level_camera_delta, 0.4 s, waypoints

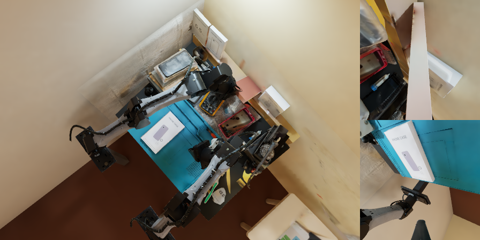R 43 1224 136, -63 72 28, 24 53 -81, 0. L 242 1201 380, 79 61 1, 55 -72 43, 10. Camera 1392, 0 98 21, 100 0 0

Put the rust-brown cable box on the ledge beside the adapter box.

R499499498499500501500 L507485508505500491522
